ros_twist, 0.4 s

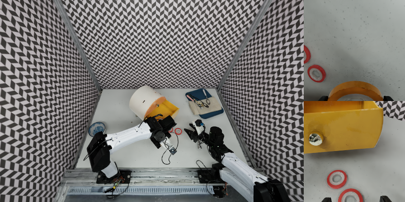R 263 -168 127, 71 63 -31, 65 -76 -3, 51. L 171 6 133, 8 -24 -97, -61 75 -24, 54. Camera -115 65 882, 63 1 -78, 0 -100 -1

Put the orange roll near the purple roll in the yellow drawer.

right_twist: {linear: {x: 0.000, y: 0.000, z: 0.000}, angular: {x: 0.00, y: 0.00, z: 0.00}}
right_gripper: {position: 0.052}
left_twist: {linear: {x: 0.100, y: -0.033, z: 0.135}, angular: {x: -0.10, y: -0.11, z: 0.13}}
left_gripper: {position: 0.043}
